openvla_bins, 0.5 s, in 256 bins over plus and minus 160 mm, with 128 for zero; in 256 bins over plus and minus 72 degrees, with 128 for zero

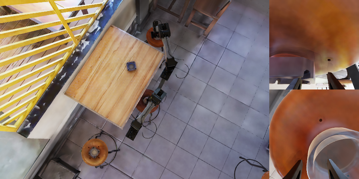R 226 -593 2259, -2 4 100, 99 -15 3, 46. L 135 155 2063, -42 35 84, 29 93 -24, 46. Camera 1789, 0 -24 -97

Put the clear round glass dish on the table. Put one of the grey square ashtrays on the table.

129 128 128 129 128 128 128 127 128 128 128 128 127 127
